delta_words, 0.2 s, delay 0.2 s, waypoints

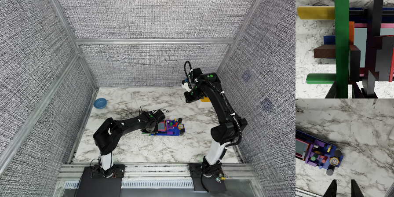R 261 629 501, -9 97 23, 93 -1 38, 21. L 10 827 387, 1 97 23, 100 0 -2, 19. Camera 897, -1 77 64, 100 1 0

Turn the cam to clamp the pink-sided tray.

R left 26 down 11 near 14 tipnear 6 cw 51 tipleft 13 open 1 L left 2 down 4 away 1 tipleft 1 close 19
